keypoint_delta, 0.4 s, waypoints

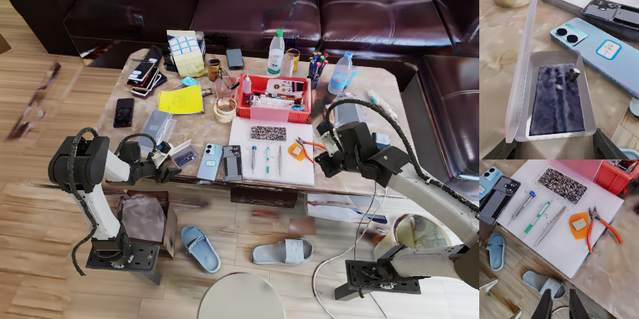R 252 737 469, -32 77 55, 86 0 51, 17. L -236 931 563, 70 53 49, 58 0 -82, 67. Camera 944, 1 85 53, 100 -1 0

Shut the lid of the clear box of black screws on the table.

R500500500504500503497500498 L500486498506501494487503513
